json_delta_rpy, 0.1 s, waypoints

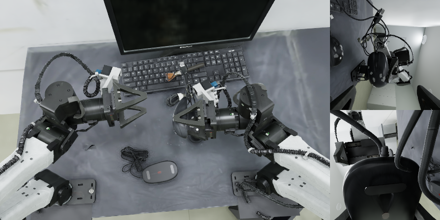R 151 -48 194, 1 99 -16, -14 -16 -98, 61. L 196 46 223, 13 -99 -9, 6 -9 99, 88. Camera -16 -2 821, 31 -1 -95, -5 -100 0

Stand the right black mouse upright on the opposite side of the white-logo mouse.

{"right": {"position": {"x": -1.5, "y": 9.0, "z": 28.8}, "rotation": {"roll": 5.7, "pitch": -6.1, "yaw": 2.3}, "grip": 0.51}, "left": {"position": {"x": 0.7, "y": -9.7, "z": 0.7}, "rotation": {"roll": -1.0, "pitch": -1.0, "yaw": 2.7}, "grip": 0.95}}
